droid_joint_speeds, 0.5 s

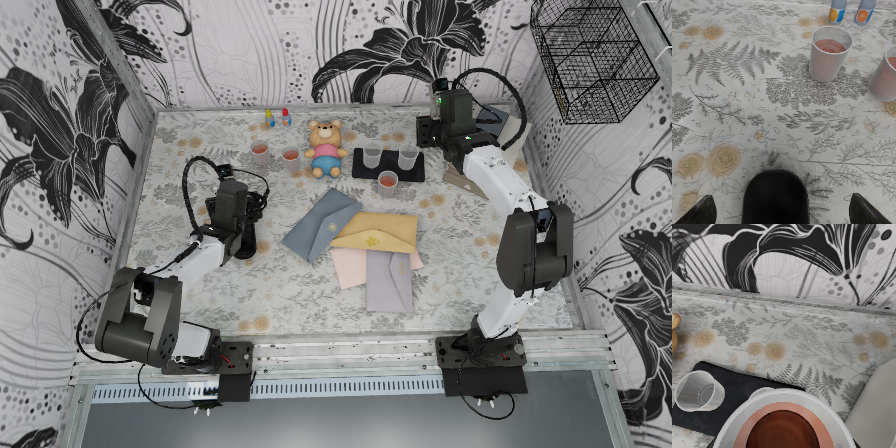R joints 10 101 81 -18 3 2, 506 -220 213, 79 10 -60, 13 -99 0, 50. L joints -16 80 35 5 -18 -16, 368 259 112, 80 12 -59, 14 -99 0, 76. Camera -166 21 995, 46 -1 -89, -3 -100 0

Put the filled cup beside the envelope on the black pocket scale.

[-0.35, 0.10, 0.12, -0.01, -0.01, -0.02, 0.49, 0.00, 0.00, 0.00, 0.00, 0.00, 0.00, 0.18]
